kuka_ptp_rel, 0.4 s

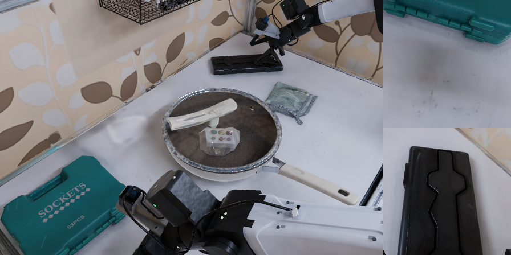R joints -16 133 100 -18 -38 -53, 575 -354 63, 63 47 -62, 70 -68 21, 94. L joints 12 73 40 -19 -2 -2, 323 381 100, 60 16 -78, 26 -97 0, 94. Camera 79 538 673, 48 -53 -70, -74 -67 0

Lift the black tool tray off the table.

R: PTP_REL {A1 -0.03, A2 2.93, A3 0.13, A4 2.41, A5 -0.22, A6 -0.50}
R: GRIP(94.6)
L: GRIP(95.0)
